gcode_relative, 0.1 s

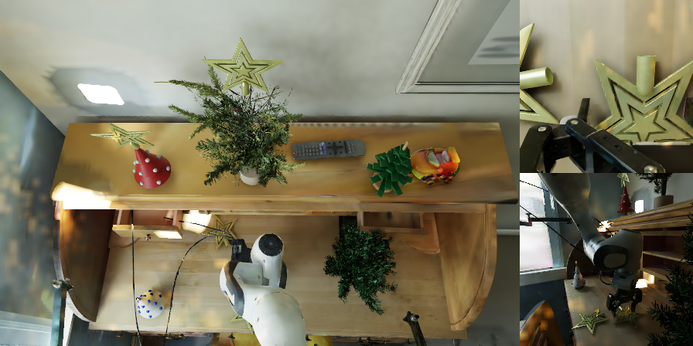R 548 180 7, -5 16 -98, 99 17 -3, 83. Camera 295 53 1413, 40 12 -91, 20 -98 -4

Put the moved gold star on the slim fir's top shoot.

G4 P0
